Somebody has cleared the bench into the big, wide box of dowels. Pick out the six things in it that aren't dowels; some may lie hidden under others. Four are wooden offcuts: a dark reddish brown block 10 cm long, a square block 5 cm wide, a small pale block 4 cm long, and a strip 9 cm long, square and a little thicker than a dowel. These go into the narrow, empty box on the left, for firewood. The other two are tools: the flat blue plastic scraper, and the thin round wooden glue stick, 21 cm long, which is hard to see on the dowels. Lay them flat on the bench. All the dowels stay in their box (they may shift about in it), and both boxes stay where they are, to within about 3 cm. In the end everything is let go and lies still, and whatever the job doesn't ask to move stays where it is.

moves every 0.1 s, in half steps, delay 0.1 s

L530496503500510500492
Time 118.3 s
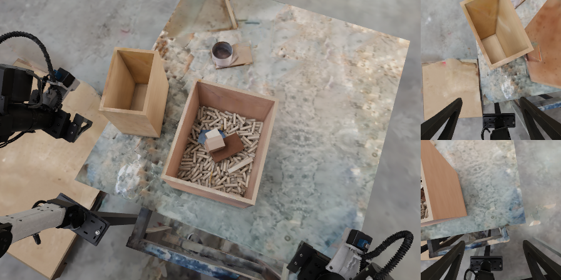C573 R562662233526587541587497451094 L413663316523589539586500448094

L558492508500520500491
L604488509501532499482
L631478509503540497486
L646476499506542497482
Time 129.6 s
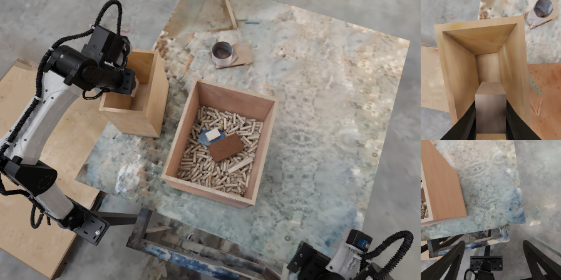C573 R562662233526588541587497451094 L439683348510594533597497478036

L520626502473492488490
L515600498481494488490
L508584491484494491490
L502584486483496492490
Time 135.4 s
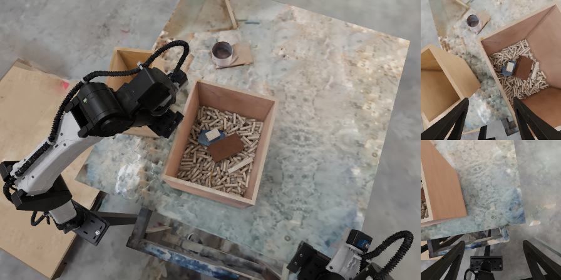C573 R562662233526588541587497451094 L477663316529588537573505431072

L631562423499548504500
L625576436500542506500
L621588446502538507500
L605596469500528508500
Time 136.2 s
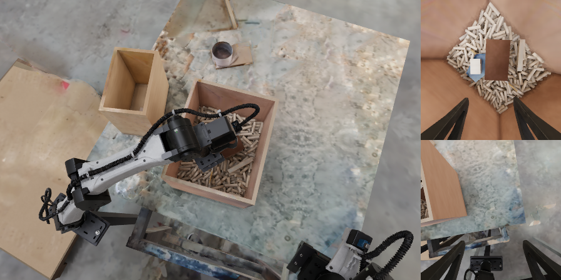C573 R562662233526588541587497451094 L501692301518596521548510413072

L541516497504510493500
L537512496504508493500
L535512494504508493500
L535512494504508493500
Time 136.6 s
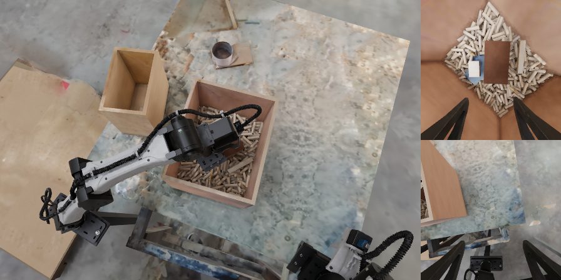C573 R562662233526588541587497451094 L502693301519596521548510413072

L535512494503508494500
L530514495501508496500
L520510496
L513498501
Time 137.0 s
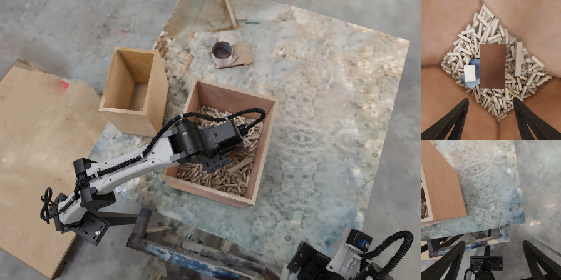C573 R562662233526588541587497451094 L505696300520596521545510411072

L506488503
L501488501
L500490500
L500490500
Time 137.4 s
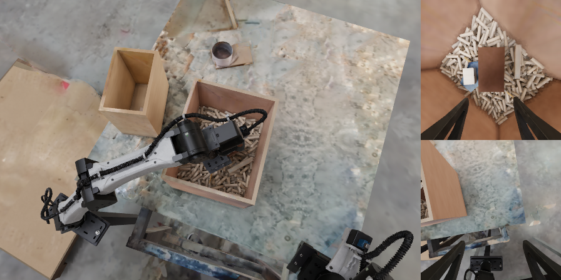C573 R562662233526588541587497451094 L506696301521595522544510411072

L499492499
L499494499
L496498499
L496498499
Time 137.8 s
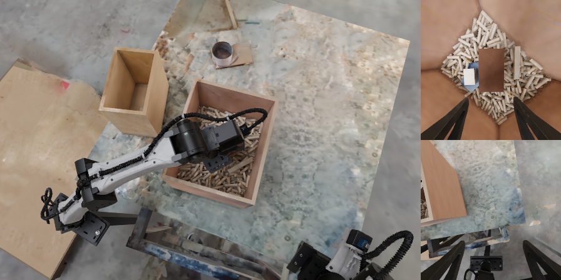C573 R562662233526588541587497451094 L507695301522595522544510411072

L496498499
L496498499
L496498499
L497498500
L497498500
L496498499
L497498500
hold
L500524503496498504500
L502552507490500507500
L505580510486500512500
L507604510485500516500
L509604517488500516500
L506600517489500515500
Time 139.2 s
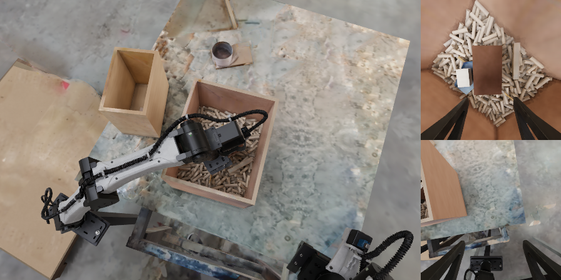C573 R562662233526588541587497451094 L507701300519597517544507410072

L505580515492500512500
L505564513495500509500
L506550511496500507500
L503546511497500506500
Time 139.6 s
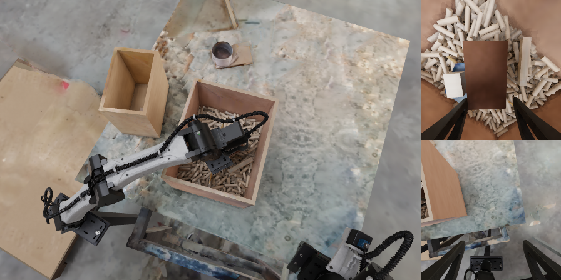C573 R562662233526588541587497451094 L507708301516598514544506410072

L502542510497500506500
L502540510497500506500
L500536511497500506500
L500536511497500506500
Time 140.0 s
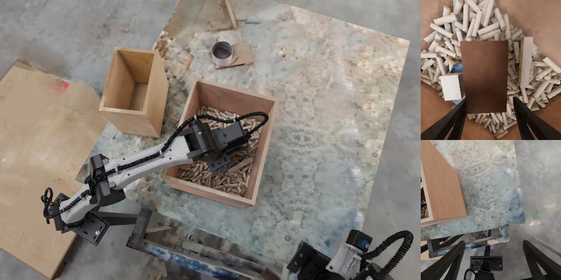C573 R562662233526588541587497451094 L508709301516598514543506410072

L500532508497500506500
L500524506
L501508501
hold
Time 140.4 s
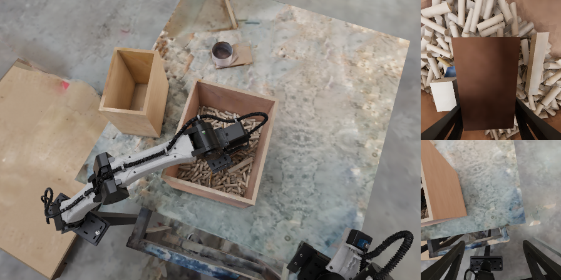C573 R562662233526588541587497451094 L507714302512598512543506410072

L503492500
L501492501
L501492501
L500494500
L500494500
